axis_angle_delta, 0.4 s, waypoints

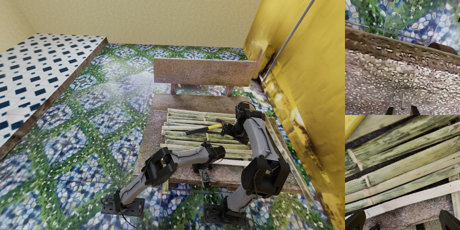R 346 -304 174, 15 -6 -99, -39 -92 0, 92. L 203 -137 24, -1 1 -100, -26 97 1, 20. Camera -77 17 859, 64 3 -77, 7 -100 2

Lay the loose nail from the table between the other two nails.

right position: 0.0 0.0 0.0; rotation: 0.88 0.47 0.03 0.1; gripper: 9.2
left position: 0.1 0.2 -0.4; rotation: -0.21 -0.24 -0.95 0.8; gripper: 2.1
